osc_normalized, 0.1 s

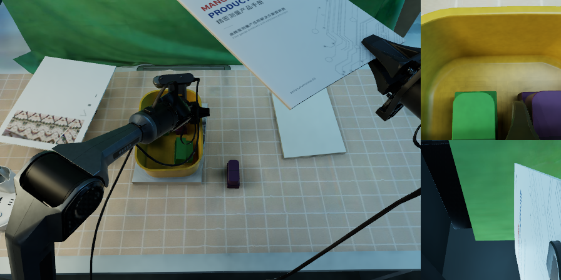R 328 -214 432, 85 53 2, -1 4 -100, 4. L 482 88 64, 57 2 -82, 4 -100 0, 44. Camera -4 5 732, 52 1 -86, 1 -100 -1

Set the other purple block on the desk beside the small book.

[0.000, 0.000, 0.000, 0.000, 0.000, 0.000, 1.00, 0.000, 0.000, 0.000, -0.004, -0.001, -0.002, 0.31]
